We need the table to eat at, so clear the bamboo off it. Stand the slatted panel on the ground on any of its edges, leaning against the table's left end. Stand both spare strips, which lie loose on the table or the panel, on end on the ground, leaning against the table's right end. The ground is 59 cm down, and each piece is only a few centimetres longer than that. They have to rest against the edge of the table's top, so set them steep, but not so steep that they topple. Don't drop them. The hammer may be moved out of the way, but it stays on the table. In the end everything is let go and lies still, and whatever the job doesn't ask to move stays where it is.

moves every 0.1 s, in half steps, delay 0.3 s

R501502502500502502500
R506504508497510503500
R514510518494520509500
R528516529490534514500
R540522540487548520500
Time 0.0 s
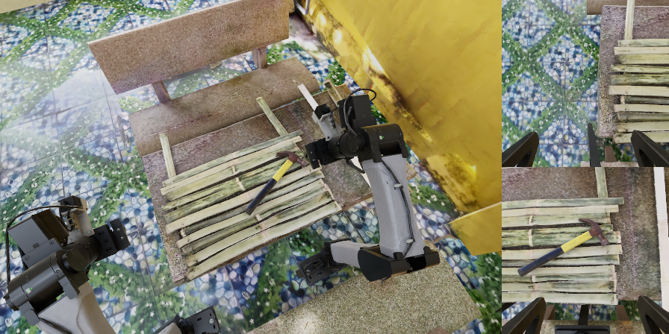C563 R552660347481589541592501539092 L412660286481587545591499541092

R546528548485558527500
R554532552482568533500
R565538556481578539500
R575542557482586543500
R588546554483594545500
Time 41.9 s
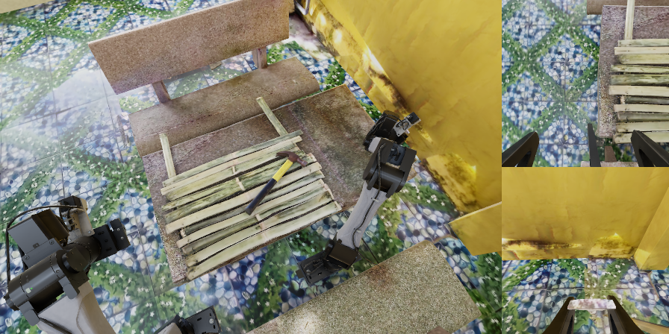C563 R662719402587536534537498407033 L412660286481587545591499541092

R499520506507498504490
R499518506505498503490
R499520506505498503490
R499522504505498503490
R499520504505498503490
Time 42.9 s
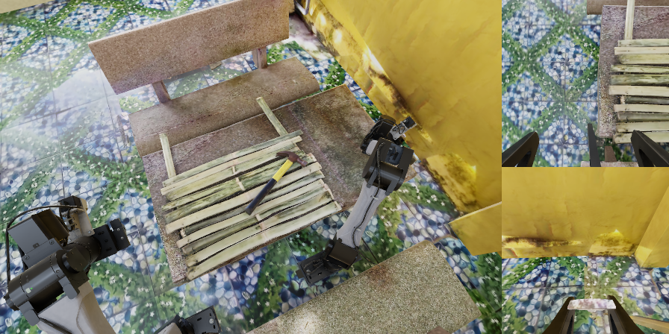C563 R662725402587536533536498407033 L412660286481587545591499541092

R500500500500500500490
hold
hold
hold
R497502497
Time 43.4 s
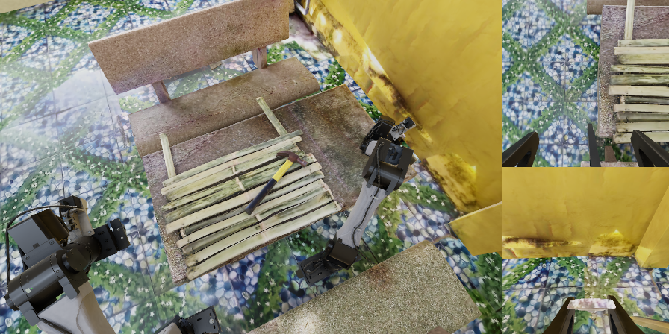C563 R662726402587536533536498407033 L412660286481587545591499541092

R494504492502500499490
R487506485
R482506479505500497490
R481506475
R482506473504500499490
R485506478
R486504480
R493502486501498502526
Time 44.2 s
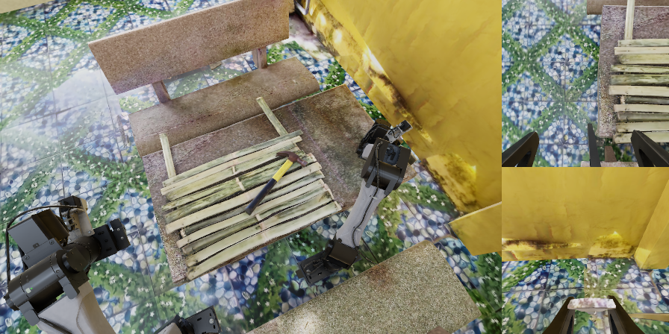C563 R659726399588532534536499407033 L412660286481587545591499541092

R496502491501498502526
R499500494499498504522
R502494499
R500494498
R500494498
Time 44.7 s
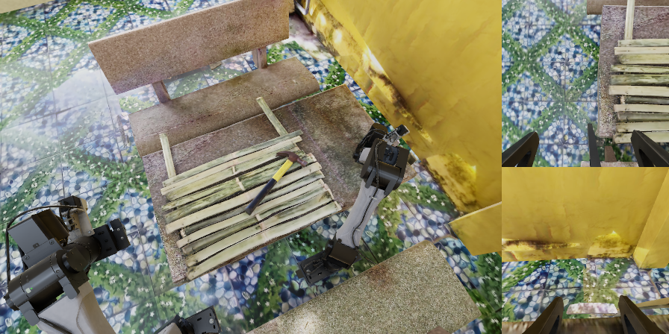C563 R656728396589531534535500406057 L412660286481587545591499541092

R502494499
R493486496
R485476492
R463450483501498504509
R443426478501498504509
R426418483499496506505
R419420487498494510500
R428446483495494511500
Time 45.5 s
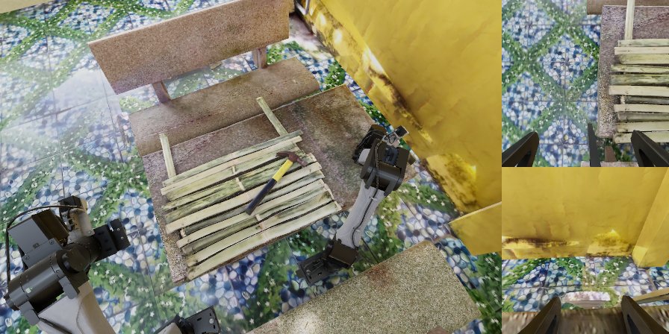C563 R653727394588532534536499407064 L412660286481587545591499541092

R426478474488494518500
R421498471482492523500
R410502471478492524500
R432498476483494519500
R430498473483492519500
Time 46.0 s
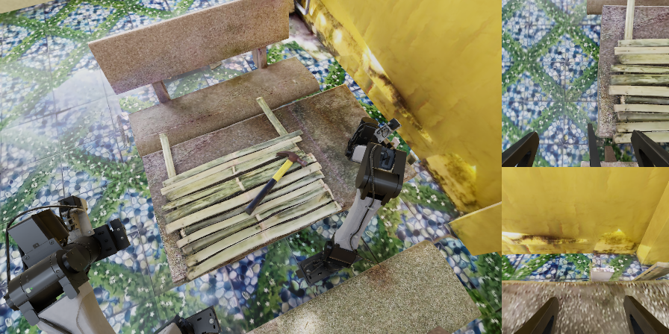C563 R638715393585536539541500409066 L412660286481587545591499541092

R428502465482492523500
R412502463480490524500
R427496470485492521500
R425498468484490523500
R424502464482490525500
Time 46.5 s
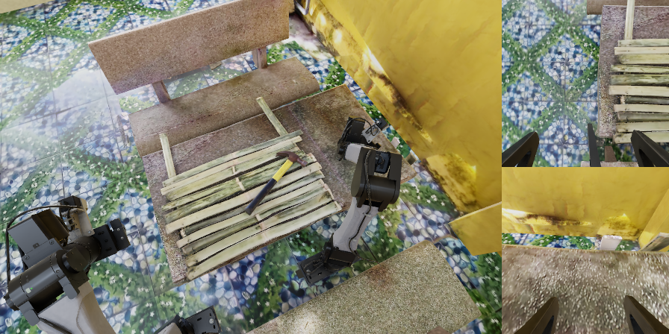C563 R624715391579547540547497412066 L412660286481587545591499541092

R411500460479488526500
R426498466482490523500
R427496462482490523500
R425494460482492523500
R413486459482490525500
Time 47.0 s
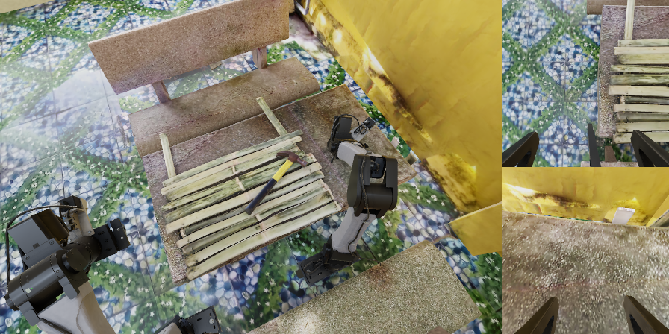C563 R609715389570558542554495416066 L412660286481587545591499541092

R428482467487492522500
R430478467486494523500
R429478463486494523500
R413476459484492525500
R431476463487494522500
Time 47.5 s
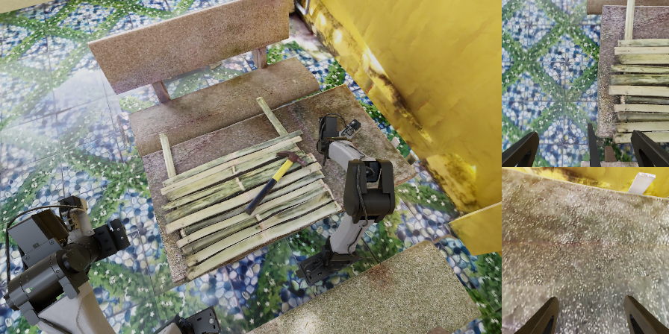C563 R594716385560568541561494421066 L412660286481587545591499541092

R431476461485494521500
R430476455482494523500
R415474451480492524500
R432472455483494521500
R435472452483496521500
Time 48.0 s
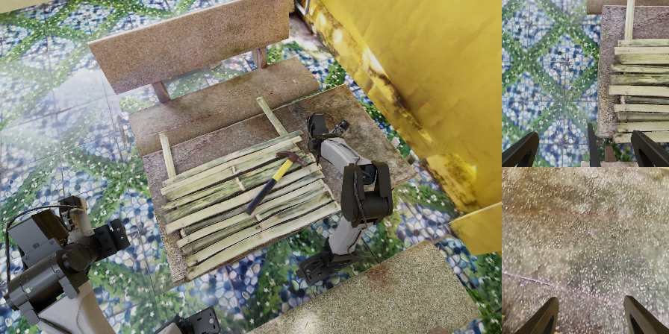C563 R580716382550577540566495425066 L412660286481587545591499541092

R434472448480498522500
R419470444478496524500
R436472450481496520500
R437476444479498520500
R439478438475498519500
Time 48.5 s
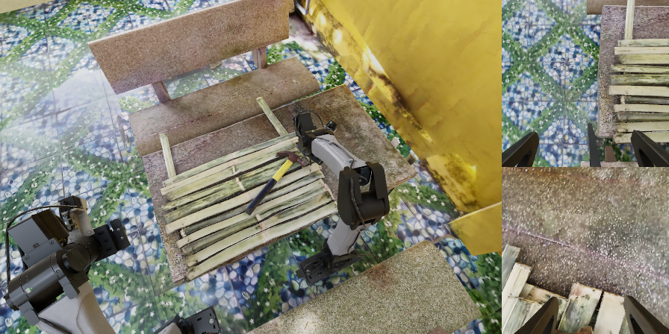C563 R564713378538585537572498431066 L412660286481587545591499541092

R422472437475496521500
R439478445477496517500
R448484443474498514500
R458490441473500512500
R458488445474500512500
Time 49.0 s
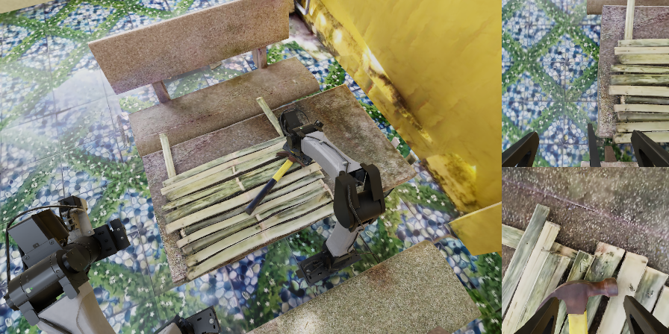C563 R550710374527590535576502435066 L412660286481587545591499541092

R461496446473500510500
R471500448474500506500
R480500452476502505500
R484498455476502505500
R487496458479502503500
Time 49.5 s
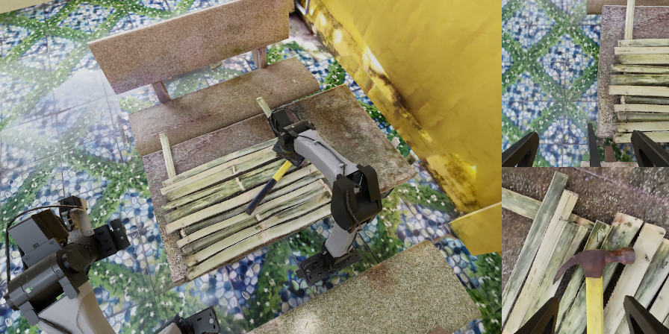C563 R539708370518594530578505437066 L412660286481587545591499541092

R489496460479502503500
R490498456479500503500
R489498458479500501500
R493498459481500502500
R496498464482502500500
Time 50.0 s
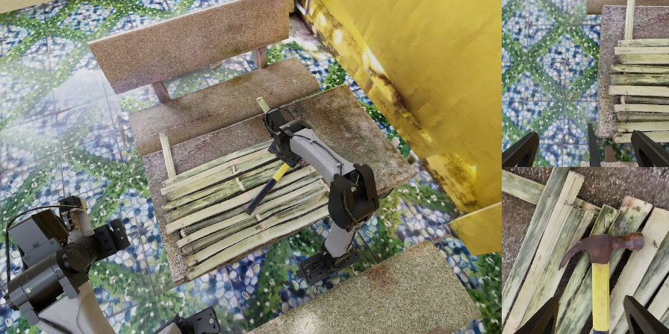C563 R536707368515595527578506438066 L412660286481587545591499541092

R504498466482502500500
R506498466484504498500
R506498466484502498500
R508498467484502498500
R508498467484502498500
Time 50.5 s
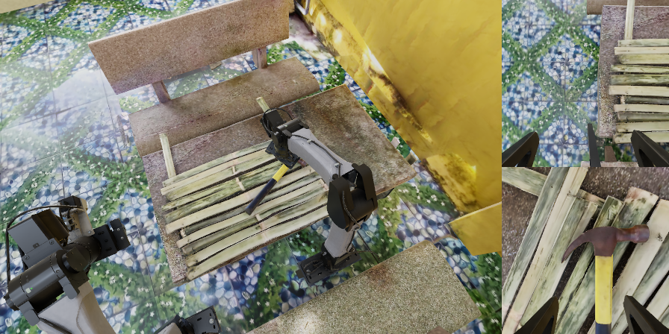C563 R534707367513596526579506438066 L412660286481587545591499541092

R508498467484502498500
R508498467484502498500
R508498467484502498500
R508498467484502498500
R507498469484502498500
R508498475488502497500
R507500479490502498500
R508502483493500496500
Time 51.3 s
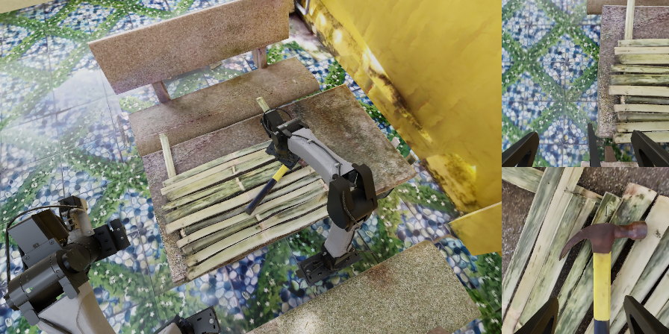C563 R534707366513596524578505438066 L412660286481587545591499541092

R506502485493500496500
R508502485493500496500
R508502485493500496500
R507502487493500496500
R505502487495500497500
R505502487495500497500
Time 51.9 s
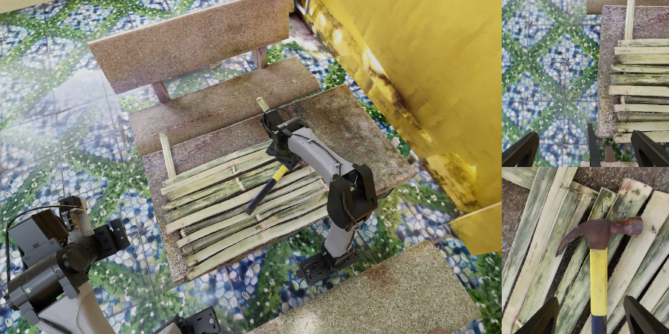C563 R534707365513597522578503437066 L412660286481587545591499541092

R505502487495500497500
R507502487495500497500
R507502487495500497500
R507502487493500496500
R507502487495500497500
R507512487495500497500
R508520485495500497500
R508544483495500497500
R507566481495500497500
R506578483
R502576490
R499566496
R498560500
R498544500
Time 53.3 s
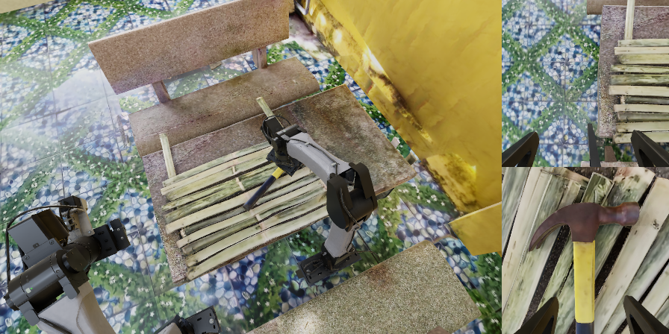C563 R535715362515597519578500437066 L412660286481587545591499541092

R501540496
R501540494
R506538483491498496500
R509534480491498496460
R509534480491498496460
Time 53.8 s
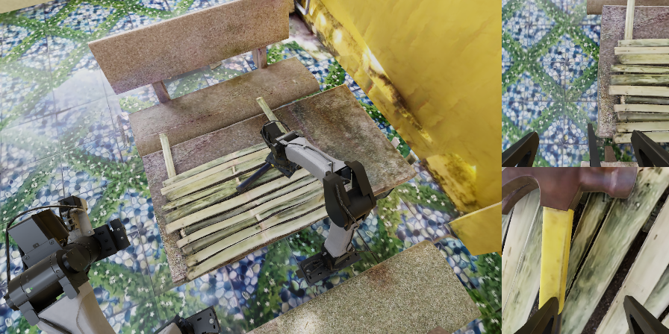C563 R534720364513597522577504437066 L412660286481587545591499541092

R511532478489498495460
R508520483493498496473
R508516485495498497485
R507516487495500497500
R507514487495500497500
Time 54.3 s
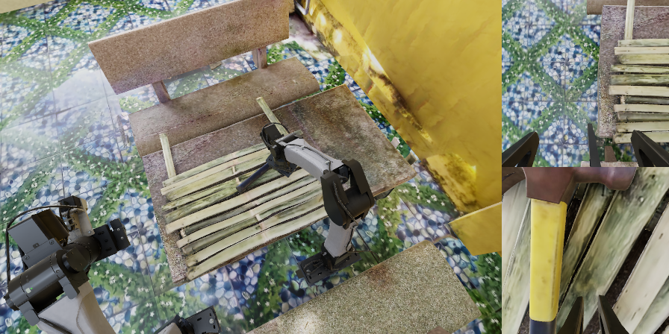C563 R534723363513597521577503437008 L412660286481587545591499541092

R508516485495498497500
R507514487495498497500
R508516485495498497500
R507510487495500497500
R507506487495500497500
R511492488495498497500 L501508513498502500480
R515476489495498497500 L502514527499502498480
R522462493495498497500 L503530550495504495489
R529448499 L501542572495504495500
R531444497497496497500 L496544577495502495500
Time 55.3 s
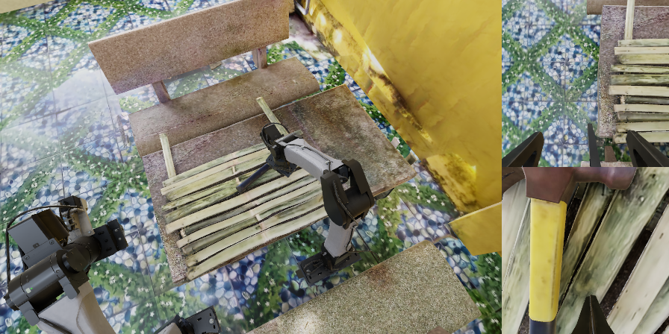C563 R534723363513597521577503437000 L413661286481587545591499541078

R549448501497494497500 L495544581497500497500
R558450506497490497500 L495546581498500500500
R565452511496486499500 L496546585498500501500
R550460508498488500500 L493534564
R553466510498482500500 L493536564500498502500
